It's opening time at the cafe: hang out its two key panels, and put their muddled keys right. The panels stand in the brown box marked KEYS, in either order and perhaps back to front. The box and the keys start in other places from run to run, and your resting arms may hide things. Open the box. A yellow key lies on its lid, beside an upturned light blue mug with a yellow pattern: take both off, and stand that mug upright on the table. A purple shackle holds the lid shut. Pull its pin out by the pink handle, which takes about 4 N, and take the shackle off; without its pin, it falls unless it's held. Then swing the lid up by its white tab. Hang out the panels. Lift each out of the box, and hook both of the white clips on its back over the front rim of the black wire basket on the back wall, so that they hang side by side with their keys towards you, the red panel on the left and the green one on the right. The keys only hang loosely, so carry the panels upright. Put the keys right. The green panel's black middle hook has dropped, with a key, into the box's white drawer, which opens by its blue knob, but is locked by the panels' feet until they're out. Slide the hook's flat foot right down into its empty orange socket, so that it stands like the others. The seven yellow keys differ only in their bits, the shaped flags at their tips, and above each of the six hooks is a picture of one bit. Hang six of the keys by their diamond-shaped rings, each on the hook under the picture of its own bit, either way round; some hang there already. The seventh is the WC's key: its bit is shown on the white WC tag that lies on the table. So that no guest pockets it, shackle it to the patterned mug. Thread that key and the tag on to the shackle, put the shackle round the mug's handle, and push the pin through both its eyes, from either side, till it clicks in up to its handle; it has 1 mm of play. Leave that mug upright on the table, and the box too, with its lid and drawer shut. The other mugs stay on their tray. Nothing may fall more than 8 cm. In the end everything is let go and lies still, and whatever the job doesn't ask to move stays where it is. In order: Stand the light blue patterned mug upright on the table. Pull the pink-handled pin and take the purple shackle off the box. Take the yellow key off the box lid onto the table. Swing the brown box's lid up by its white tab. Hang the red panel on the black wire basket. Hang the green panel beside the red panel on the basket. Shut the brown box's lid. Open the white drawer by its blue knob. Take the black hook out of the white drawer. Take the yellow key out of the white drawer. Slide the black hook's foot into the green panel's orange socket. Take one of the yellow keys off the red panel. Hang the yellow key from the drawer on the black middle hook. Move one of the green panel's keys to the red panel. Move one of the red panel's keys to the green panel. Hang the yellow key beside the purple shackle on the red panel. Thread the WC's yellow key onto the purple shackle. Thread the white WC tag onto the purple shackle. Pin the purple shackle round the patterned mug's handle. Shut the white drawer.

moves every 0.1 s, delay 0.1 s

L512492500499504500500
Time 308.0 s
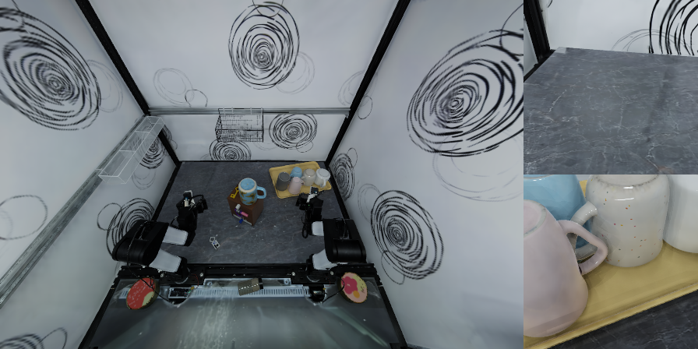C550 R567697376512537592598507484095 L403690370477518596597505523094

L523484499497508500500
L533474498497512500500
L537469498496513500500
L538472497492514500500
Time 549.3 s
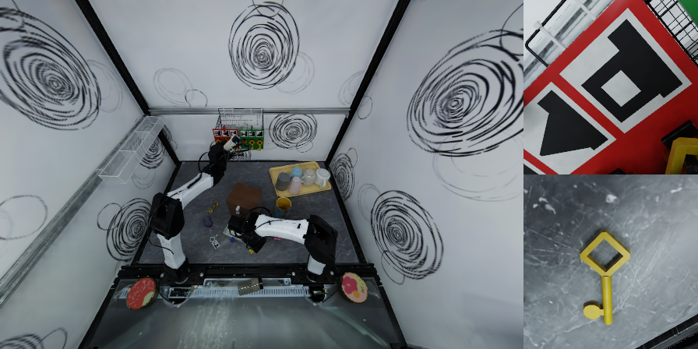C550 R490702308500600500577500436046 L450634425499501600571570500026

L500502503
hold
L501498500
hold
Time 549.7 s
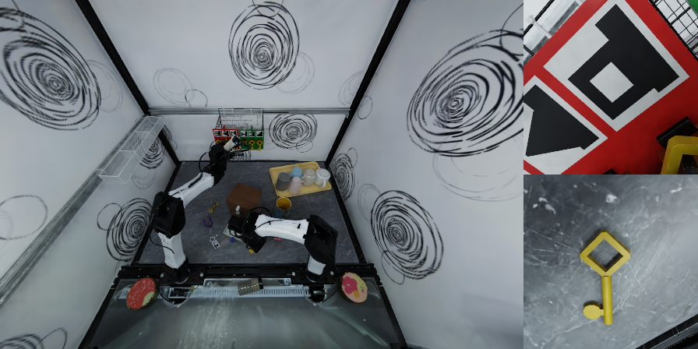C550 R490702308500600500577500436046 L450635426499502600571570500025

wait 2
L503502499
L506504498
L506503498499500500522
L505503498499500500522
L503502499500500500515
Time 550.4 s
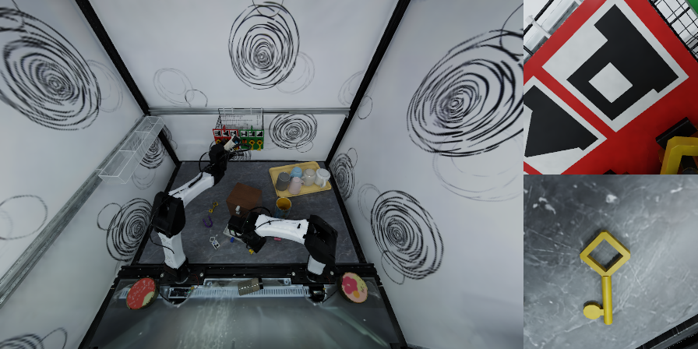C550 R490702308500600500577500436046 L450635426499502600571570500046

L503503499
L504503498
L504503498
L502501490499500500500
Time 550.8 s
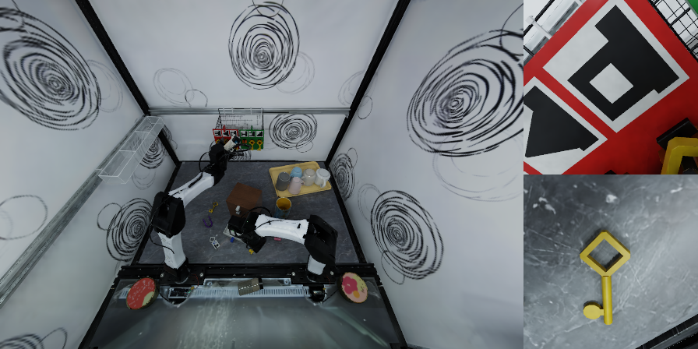C550 R490702308500600500577500436046 L450635426499502600571570500046

L502500481499501501500
L502499470
L500493461
L505483458
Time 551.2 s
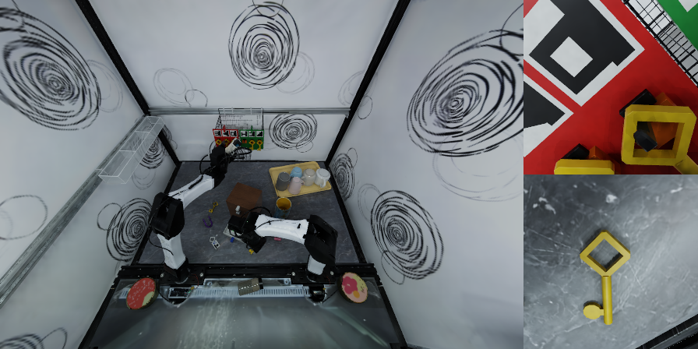C550 R490702308500600500577500436046 L451639423500506600570571496046

L510480459504499498500
L518488473503499499500
L519498486
L516503496501499500500
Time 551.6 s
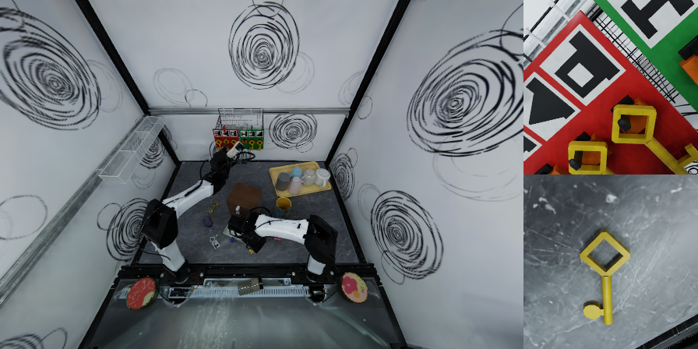C550 R490702308500600500577500436046 L458635412503503600570571496046

L510504501
L504503506
L501498509
L498493509
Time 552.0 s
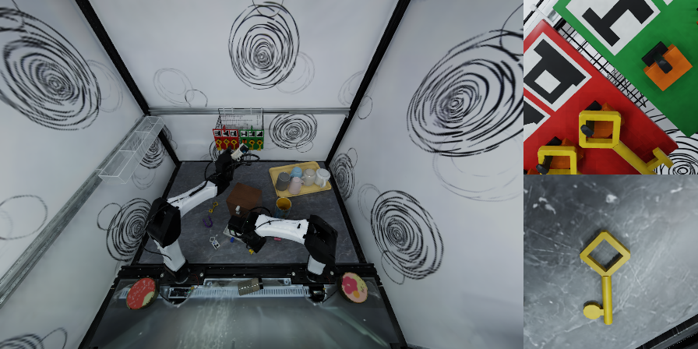C550 R490702308500600500577500436046 L461638413502504600570571495046

L498492509
L498495508
L497497510
L495498510
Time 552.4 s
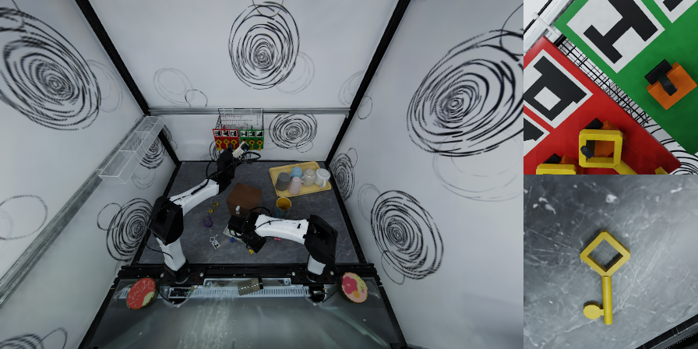C550 R490702308500600500577500436046 L462637416502503600571571497046

L494498508
L494498505
L495499502
L496499502
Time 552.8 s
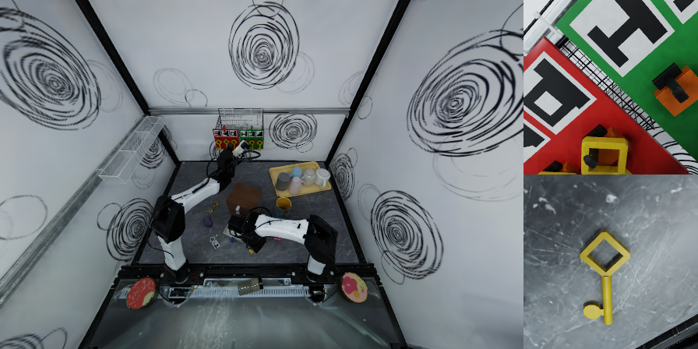C550 R490702308500600500577500436046 L461636417501502600571571498046

L496499502
L496499502
L497499502
hold
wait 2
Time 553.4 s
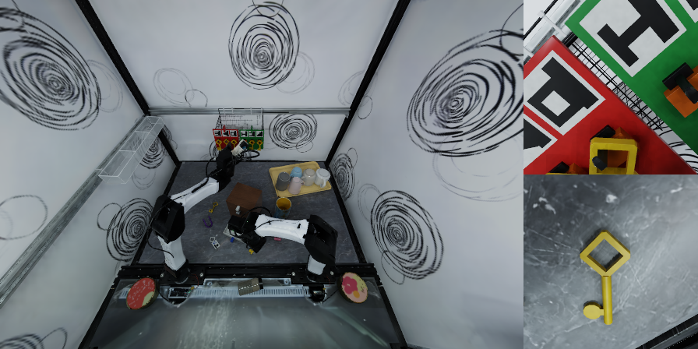C550 R490702308500600500577500436046 L461636418501502600571570498046

L500502500
L500502500
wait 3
L500501505499499502500
L499501511499498503500
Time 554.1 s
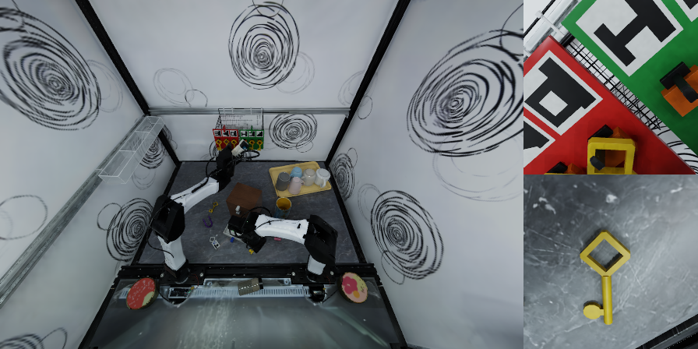C550 R490702308500600500577500436046 L461636418501502600570571498046

L499502510499498502500
L498504510499497502500
L498504509499497502500
L498501510499497502500
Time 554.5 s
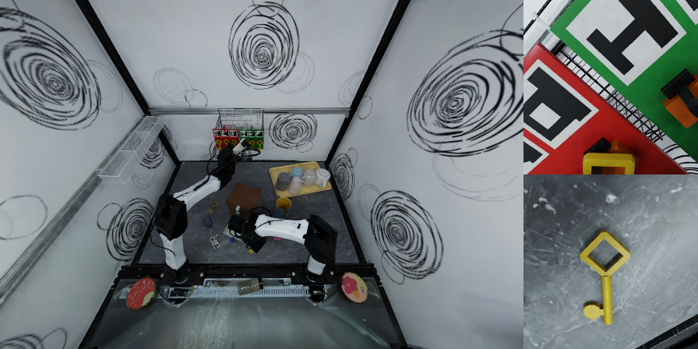C550 R490702308500600500577500436046 L461636421501503600569572498046

L497501507499498502500
L496501506499498502500
L497502507499497502500
L498502509499497502500
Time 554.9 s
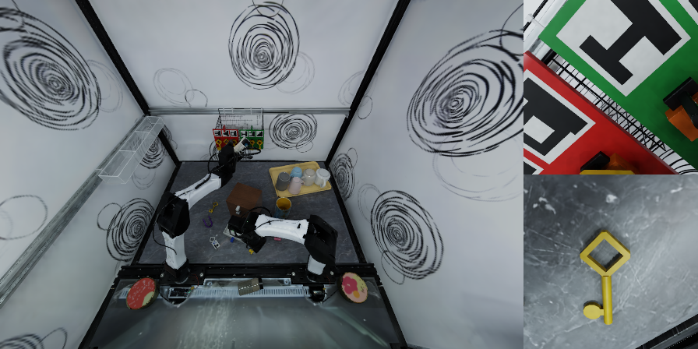C550 R490702308500600500577500436046 L461636424500503600568574498046

L498503508499497502500
L497504505499497502500
L496502502
L496501501
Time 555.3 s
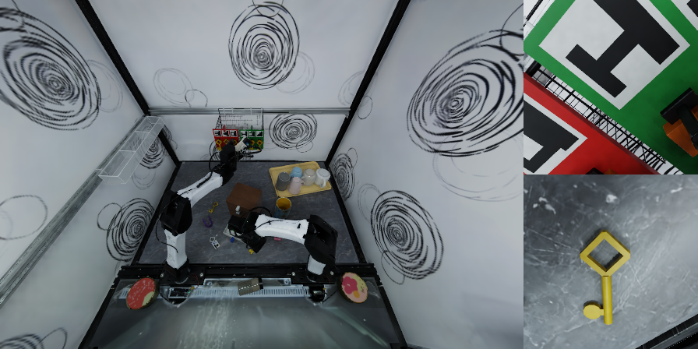C550 R490702308500600500577500436046 L462637426499504600566575498046

L496500500
L496500500
L497500500
L498500500
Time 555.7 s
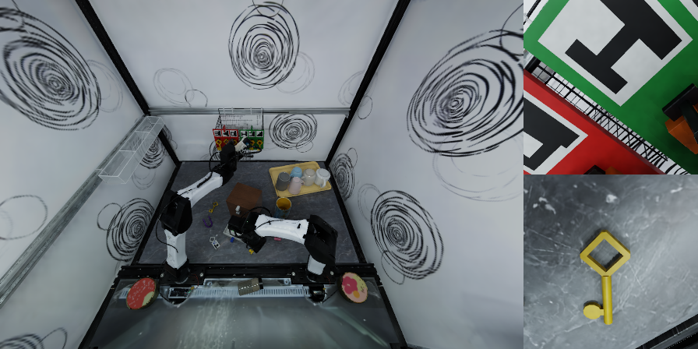C550 R490702308500600500577500436046 L461637426498504600566575499046

hold
hold
hold
hold
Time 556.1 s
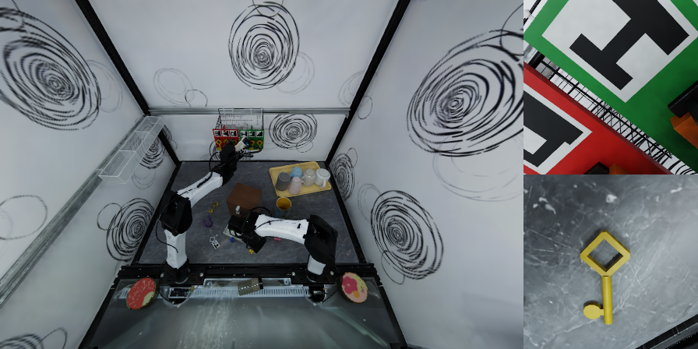C550 R490702308500600500577500436046 L461637426497504600566575499046

L500500500500501500471
L500500501500501500471
L501500500500501500485
L501500500500501500493
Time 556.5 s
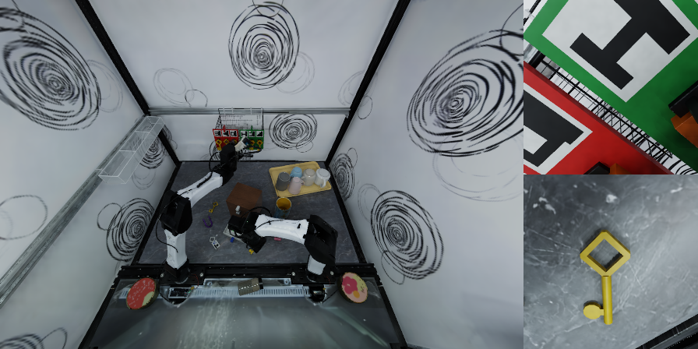C550 R490702308500600500577500436046 L461637426497504600566575499026

L500500500500500500493
L500500500500500500493
L500495499501500499490
L501490498502501499490
L502488496
L503485493503501498490
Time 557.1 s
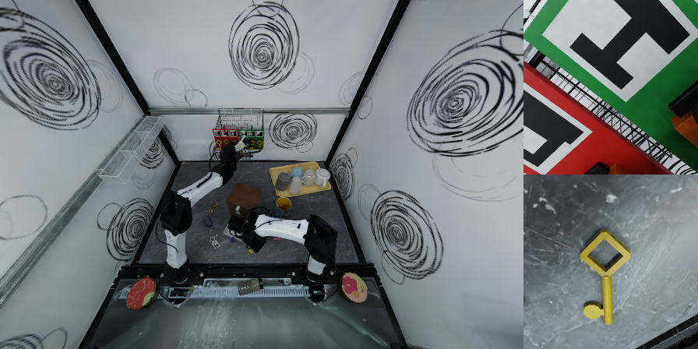C550 R490702308500600500577500436046 L461637426497504600566575499025

L503485490502501499490
L503486488
L503486488
L503486488
L502486489502502499490
L502486489502502499490
L501488490
L501491493
L503498496
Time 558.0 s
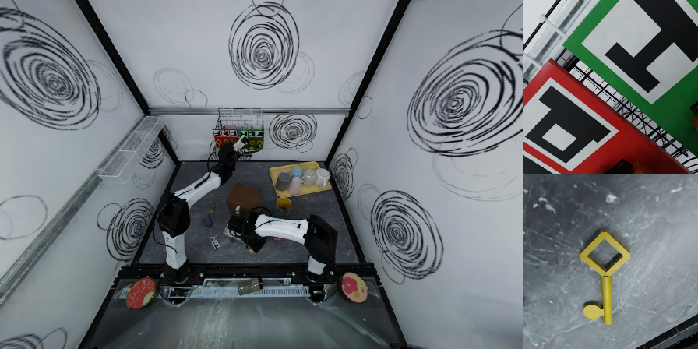C550 R490702308500600500577500436046 L460633424497502600567575500025

L503501499
hold
hold
hold
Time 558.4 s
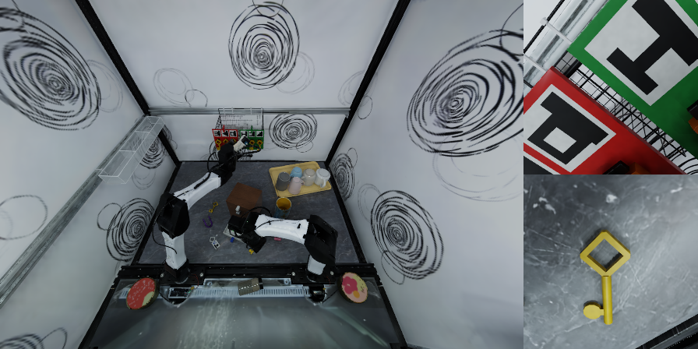C550 R490702308500600500577500436046 L460633423497502600567575500025

L500499495
L499498489
L502497481500502500490
L504494476500502499490
L517492482502501497490
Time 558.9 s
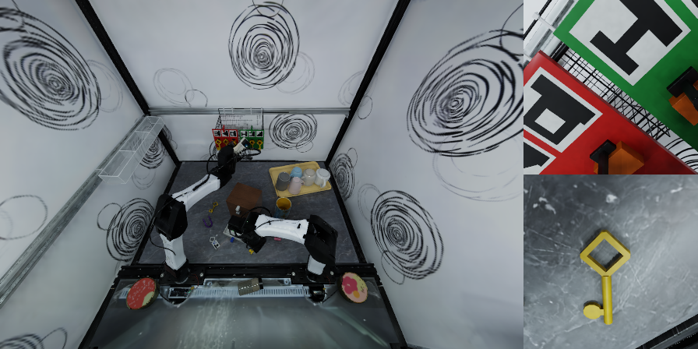C550 R490702308500600500577500436046 L461635419499505600566575497025

L527493491503500495490
L529498499502499494490
L525499507502497494490
L519501514502496494490
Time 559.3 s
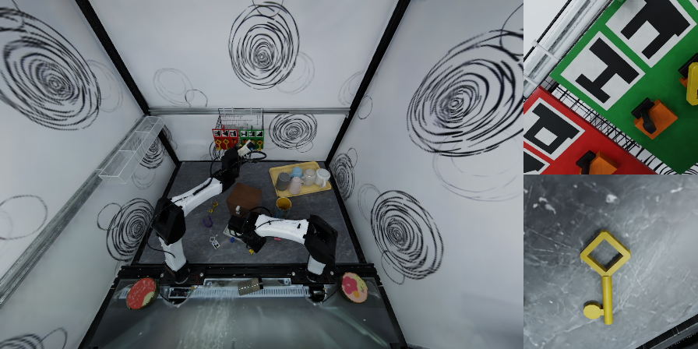C550 R490702308500600500577500436046 L470632413503503600567574496025

L515505515501496494490
L511507513501496495490
L506506514500497496490
L503504515501497497490
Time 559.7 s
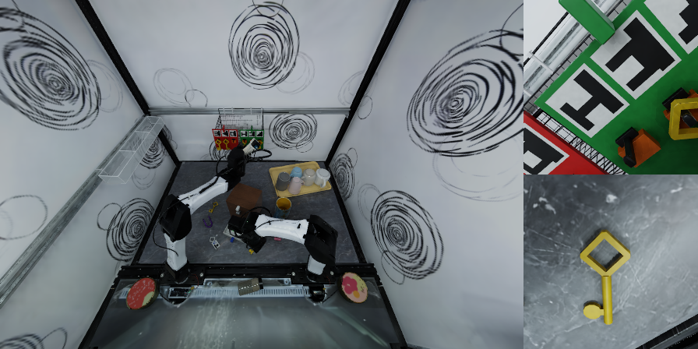C550 R490702308500600500577500436046 L474632416501501600569572499025

L500503517501498497490
L500505517500498498490
L500507518
L499507519
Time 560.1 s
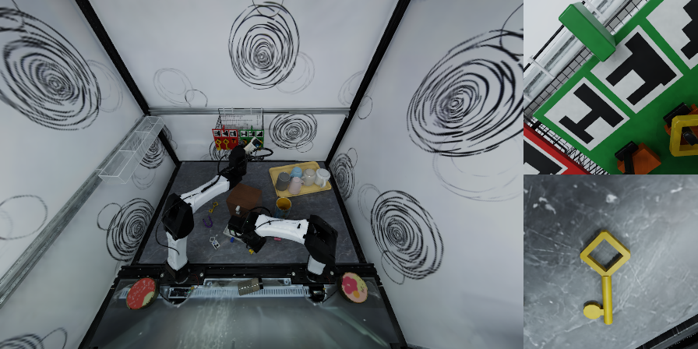C550 R490702308500600500577500436046 L475630417501499600570571500025

L498509517
L496511515498498499490
L497512513498498499490
L497512512498498499490
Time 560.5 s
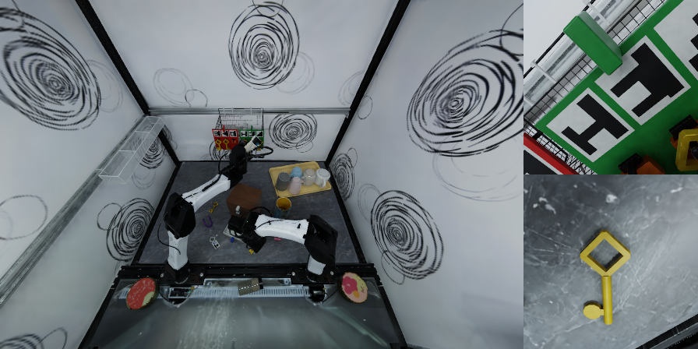C550 R490702308500600500577500436046 L475630418500499600571571501025

L498511512498498499490
L497511512498498499490
L497511510
L497508506
L499502503
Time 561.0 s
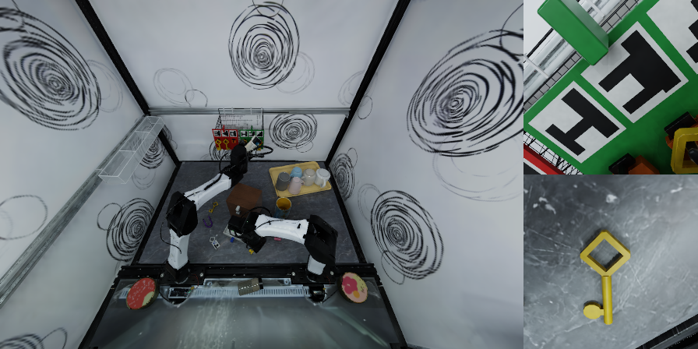C550 R490702308500600500577500436046 L475633421499501600571571500025

L500497500
L501496499
hold
hold
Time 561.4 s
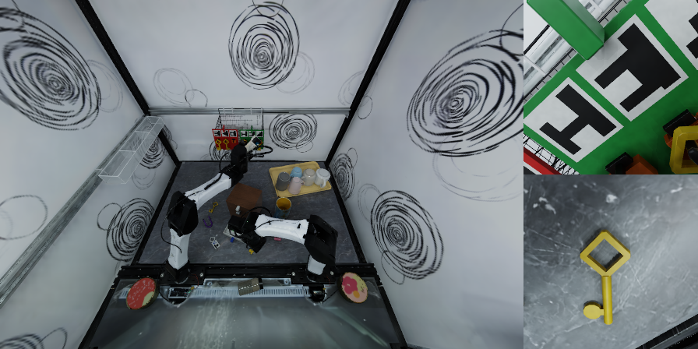C550 R490702308500600500577500436046 L475633422499501600571570500025

hold
L500501501
L500502502
L500504503499500500490
L500506504
L500508505
L499510505499499501490
L499508504
L498505503
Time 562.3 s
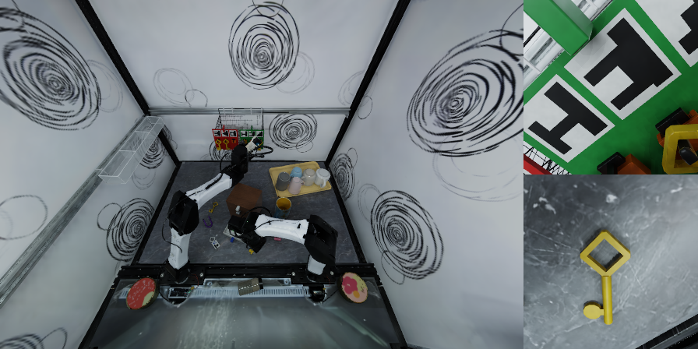C550 R490702308500600500577500436046 L475635422499502600571570500025

L498502502
L498501502
L498501502
L498501502
L499501502
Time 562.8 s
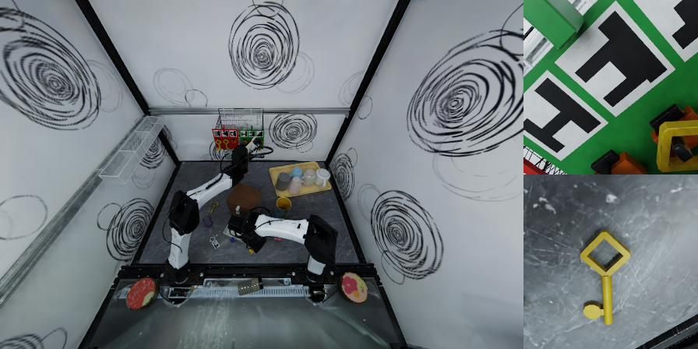C550 R490702308500600500577500436046 L475635423499502600571570500025

hold
hold
hold
L500497500
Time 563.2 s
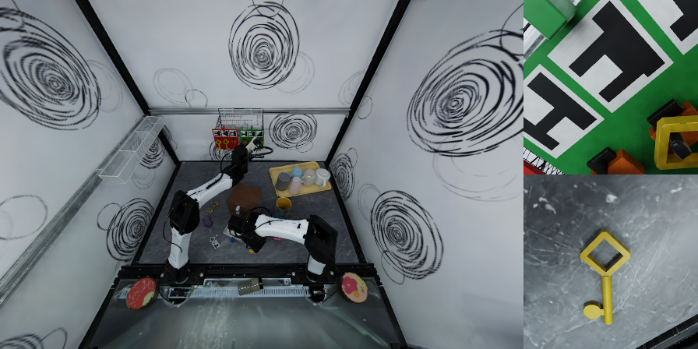C550 R490702308500600500577500436046 L475636423498503600571571499025

L500497500
L500497500
hold
hold
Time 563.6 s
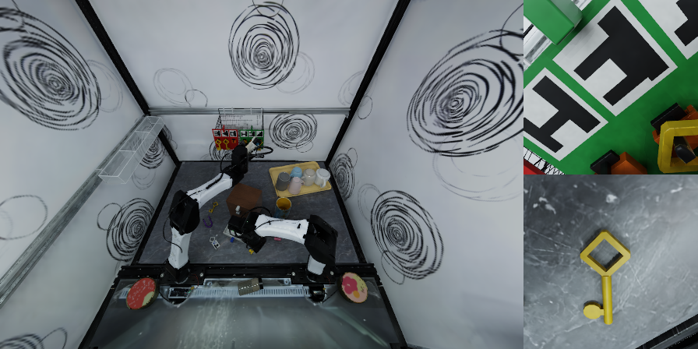C550 R490702308500600500577500436046 L475635423498502600571570500025

hold
hold
L500500503
L499500506
L499500506
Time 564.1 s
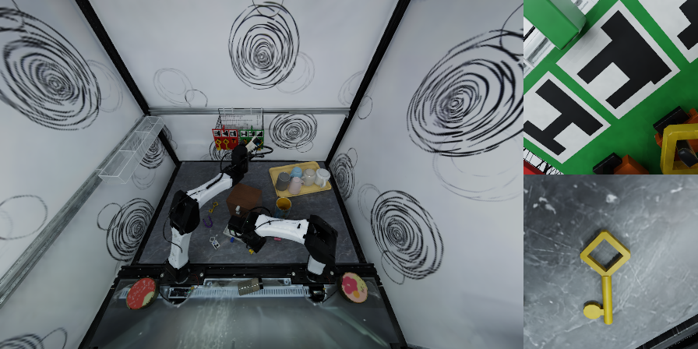C550 R490702308500600500577500436046 L475635424498501600571570501025

L499504506500499500490
L500507507
L501507507
L500506505
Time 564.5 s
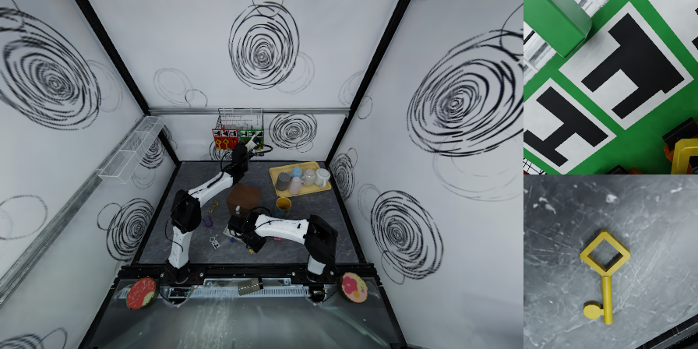C550 R490702308500600500577500436046 L475635426497501600571570502025

L499502502
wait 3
L502501499
L505502498
L505502498499501500522
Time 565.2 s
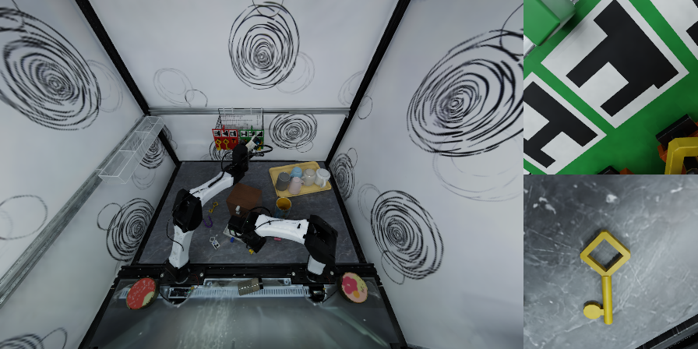C550 R490702308500600500577500436046 L474636427497501600571570502025

L504502499499501501522
L505502499499501501515
L504504499
L504505498
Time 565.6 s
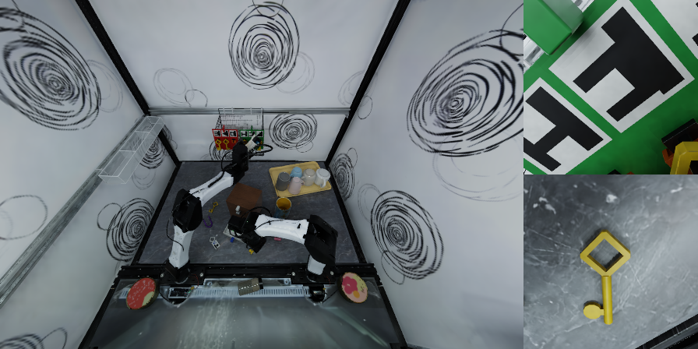C550 R490702308500600500577500436046 L474635427497500600571570502046

L504506498
L505505489498502501500
L505503479497503502500
L502502468497501502500
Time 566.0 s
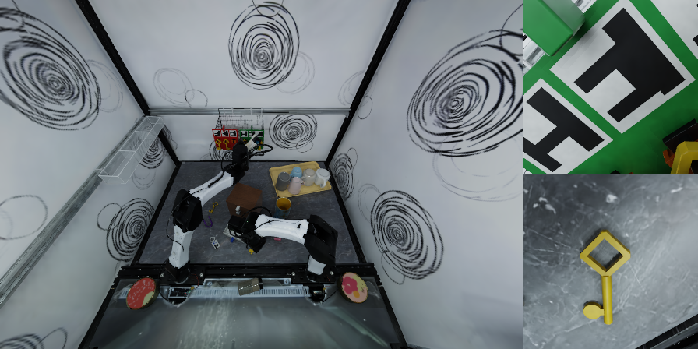C550 R490702308500600500577500436046 L475637427497501600571570501046

L501492457
L495487455499500499500
L486489458497499499500
L474503469491499501500
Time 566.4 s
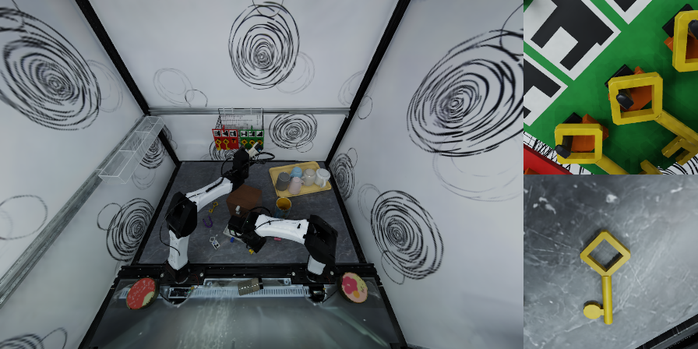C550 R490702308500600500577500436046 L477639415500506600568573495046

L468519477484499504500
L470525485483499505500
L468535485480500506500
L468541482477502506500
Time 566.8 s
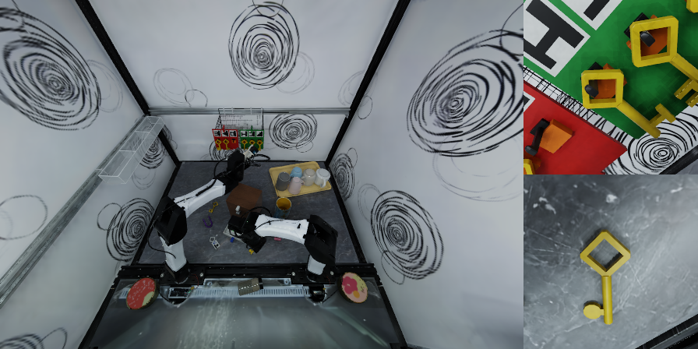C550 R490702308500600500577500436046 L469643411498518598565575488046

L474536482480503505500
L473534480479502504500
L472535477478502504500
L475531478480502503500
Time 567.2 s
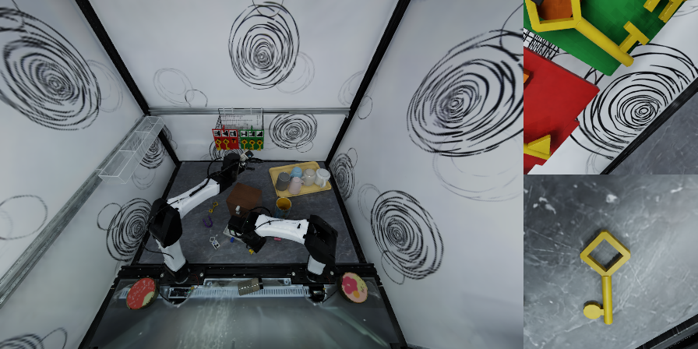C550 R490702308500600500577500436046 L462652408499536593560575472046

L472534476478502503500
L470536474476502503500
L475530476480501502500
L473531473478501502500
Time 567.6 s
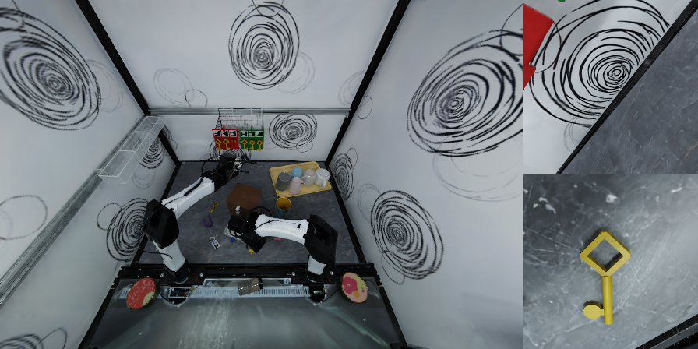C550 R490702308500600500577500436046 L456660404499551586557571459046

L473532471476502502500
L477525474480501501500
L474524473479501501500
L475525472477501501500
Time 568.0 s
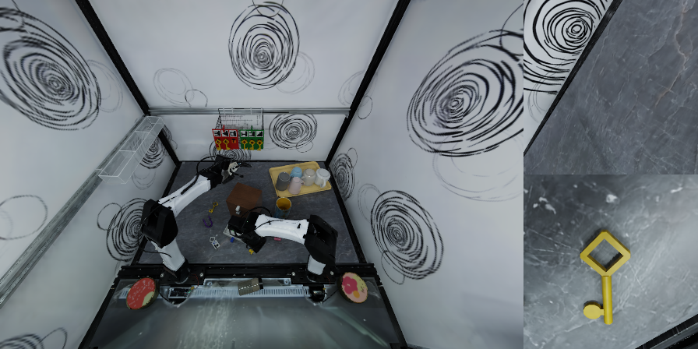C550 R490702308500600500577500436046 L449670400498567574554563444046

L480518476482501500500
L479522475480501501500
L479531471476502501500
L483526475479502501500
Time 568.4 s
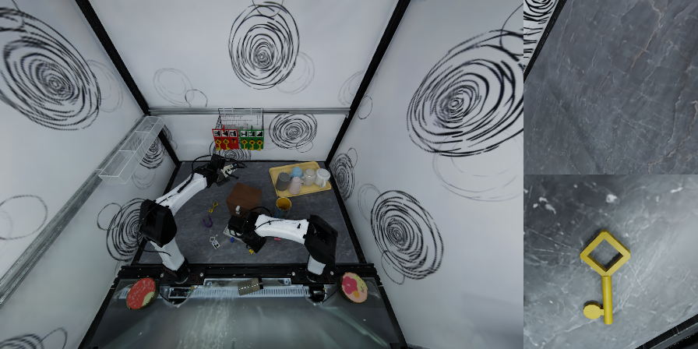C550 R490702308500600500577500436046 L443675395499578563554553435046

L481533473476501502500
L480539469473502502500
L484532473478502502500
L482534469475501501500
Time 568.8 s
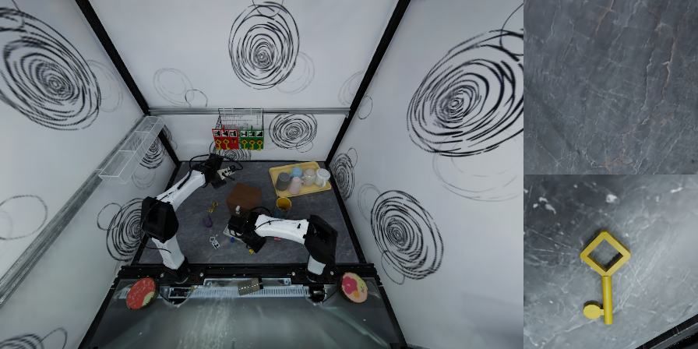C550 R490702308500600500577500436046 L437682391498588547554541426046

L483533467474502501500
L486528470478501500500
L485529468477501501500
L487525468478502500500
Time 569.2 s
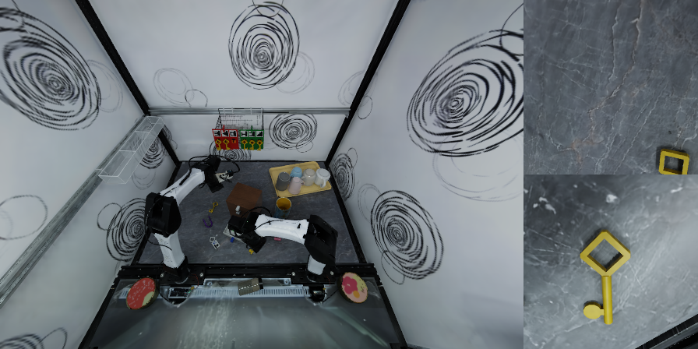C550 R490702308500600500577500436046 L433691386498595530553526420046

L488524469479502500500
L489522470480501500500
L492516473484501500500
L493513475485501500500
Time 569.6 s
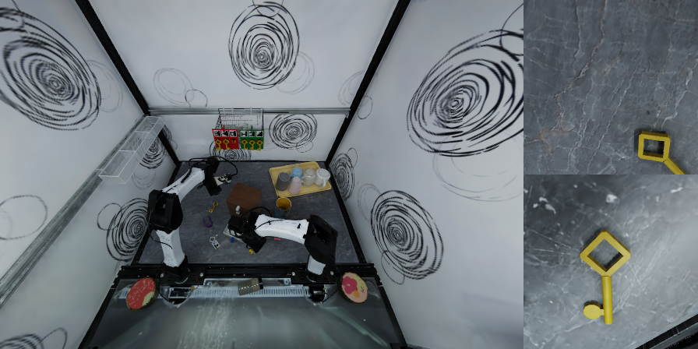C550 R490702308500600500577500436046 L430696382499598518552516416046

L493512476486501500500
L492512476486500501500
L492513476486500501500
L492512476486500501500
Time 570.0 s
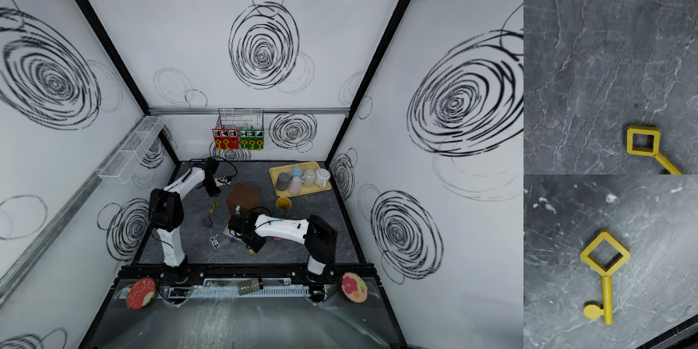C550 R490702308500600500577500436046 L430698381499599513552511415046

L492512476486500500500
L493510477487500500500
L494507478488500500500
L495505480490500501500
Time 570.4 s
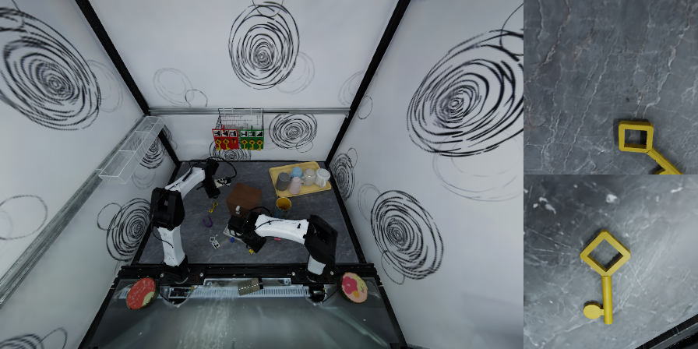C550 R490702308500600500577500436046 L429700379499600508552507415046

L496504481491500501500
L496505481491500501500
L495505481491500501500
L496504483491500501500
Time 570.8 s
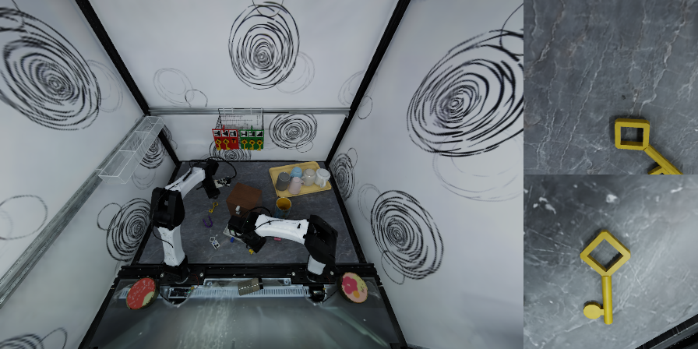C550 R490702308500600500577500436046 L429700379499600507552506415046

L496504486493500500500
L498503490495500500500
L499501495
L500501497
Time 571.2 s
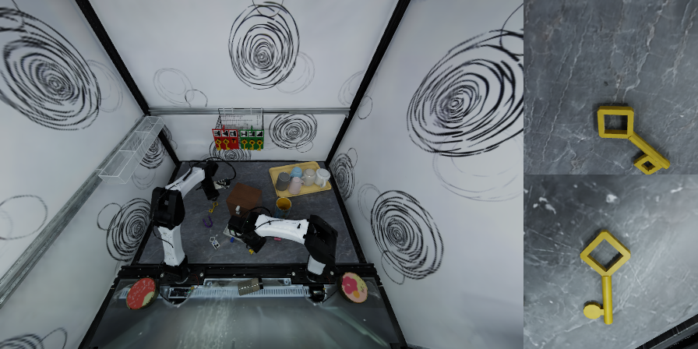C550 R490702308500600500577500436046 L428701375499600501552502414046

hold
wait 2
L500511500
L499522499500499500500
L498532498
